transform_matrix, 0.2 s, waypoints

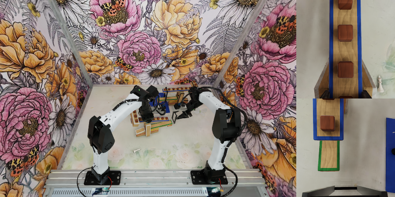R 352 -149 117, -11 67 -73, 97 24 7, 47. L 286 42 176, 3 -18 -98, -97 -25 2, 31. Camera -124 54 866, 64 -1 -77, -1 -100 1
right matrix: -0.223 0.969 -0.108 0.352 0.702 0.237 0.672 -0.149 0.676 0.074 -0.733 0.117; gripper: 0.047
left matrix: 0.252 -0.967 0.027 0.286 -0.951 -0.252 -0.180 0.042 0.181 0.020 -0.983 0.176; gripper: 0.031

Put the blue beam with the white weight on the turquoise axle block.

right matrix: -0.140 0.973 -0.182 0.330 0.684 0.228 0.693 -0.141 0.716 -0.028 -0.698 0.119; gripper: 0.001
left matrix: 0.252 -0.967 0.031 0.288 -0.951 -0.253 -0.177 0.043 0.180 0.015 -0.984 0.176; gripper: 0.000
